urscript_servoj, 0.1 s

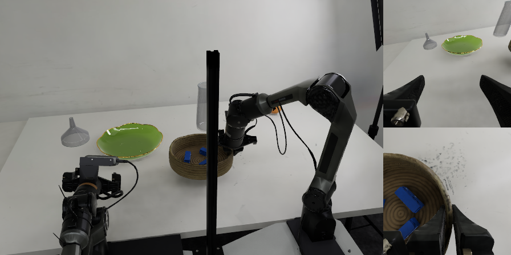R joints 46 87 -49 -33 45 75, 274 -130 98, 47 -6 -88, -12 -99 0, 11. L joints -2 -1 2 -3 23 10, 177 293 128, 94 -2 -33, -7 -99 -12, 100. Camera -665 126 747, 86 -12 -50, -15 -99 -2
servoj([0.8088, 1.5144, -0.8628, -0.5823, 0.7773, 1.3125]) # right
rq_move(227) # right
servoj([-0.0273, -0.0214, 0.0280, -0.0588, 0.4088, 0.1769]) # left
rq_move(0) # left

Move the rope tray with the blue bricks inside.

servoj([0.8899, 1.6171, -0.9327, -0.6346, 0.7746, 1.4157]) # right
rq_move(255) # right
